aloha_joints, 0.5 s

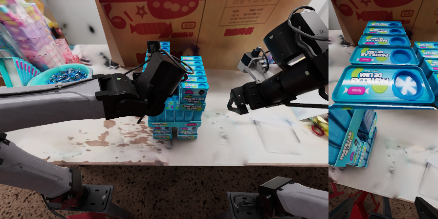R joints 24 63 80 -78 5 6, 218 -220 270, 47 14 -87, 30 -95 1, 92. L joints -63 83 72 -23 -60 -31, 305 47 301, 96 4 -27, 4 -100 -1, 81. Camera -81 -3 564, 67 5 -74, 5 -100 -3
[-1.099, 1.457, 1.256, -0.394, -1.052, -0.540, 0.88, 0.426, 1.094, 1.404, -1.363, 0.079, 0.110, 0.99]

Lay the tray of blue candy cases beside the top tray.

[-1.131, 1.493, 1.323, -0.497, -1.147, -0.589, 0.67, 0.426, 1.094, 1.404, -1.363, 0.079, 0.110, 1.00]
